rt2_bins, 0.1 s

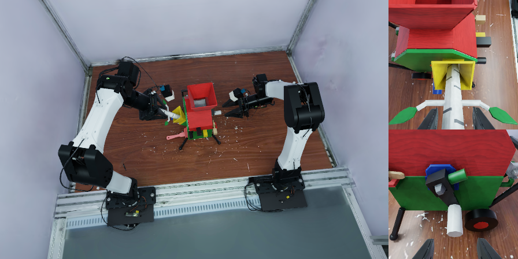R 320 -128 95, -4 94 -34, 100 5 0, 42. L 254 135 230, 4 -64 -77, -100 -5 0, 34. Camera -199 45 936, 46 -2 -89, -9 -100 -2

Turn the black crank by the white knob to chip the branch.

0 128 128 128 128 128 128 133 128 129 129 128 128 128 156
